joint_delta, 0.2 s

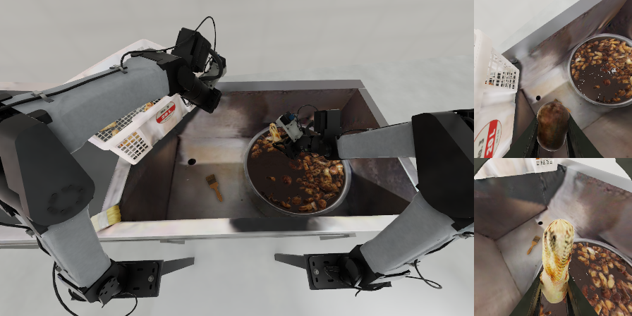R joints 5 111 48 12 -35 -29, 404 -171 22, 47 61 -64, 75 -66 -8, 32. L joints -26 120 104 -40 -1 9, 484 62 149, 50 -24 -83, -55 -83 -9, 32. Camera 59 -2 564, 47 -3 -88, -3 -100 1

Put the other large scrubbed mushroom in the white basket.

R502394427625400651498 L457566420618504511498
